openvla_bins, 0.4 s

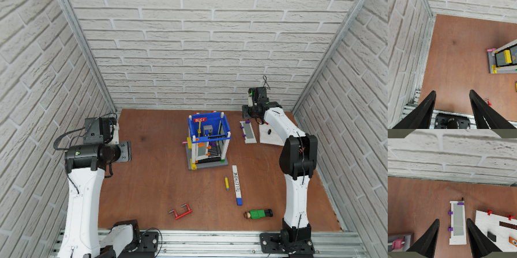R 294 -90 1029, -1 -3 100, 100 -6 1, 48. L -272 84 702, -8 8 99, 99 -10 8, 58. Camera 897, 1 -62 -78

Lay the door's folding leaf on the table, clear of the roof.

148 139 155 128 128 133 137 128 128 128 128 128 128 168
